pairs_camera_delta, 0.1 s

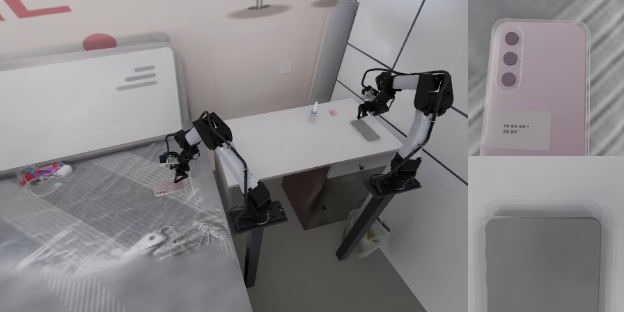R 694 -211 1323, -6 45 89, 96 -21 17, 91. L -301 91 1276, -56 72 41, -36 -66 66, 92. Camera 1061, 0 -70 -71

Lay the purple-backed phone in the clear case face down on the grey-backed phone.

R: position x=+0 y=+0 z=+0 rotation rx=+0.0 ry=-0.1 rz=+0.0 grip=+1 | L: position x=+6 y=+10 z=+6 rotation rx=-0.3 ry=+0.3 rz=+0.2
